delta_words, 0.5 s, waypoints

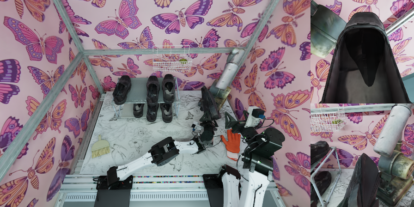R 386 517 364, -11 4 99, 99 3 11, 92. L 340 689 474, 24 -20 95, -69 -73 2, 69. Camera 868, -1 77 64, 100 1 0

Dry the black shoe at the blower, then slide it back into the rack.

R right 0 tipaway 0 open 1 L left 100 up 80 near 10 tipaway 3 ccw 12 tipleft 29 close 41
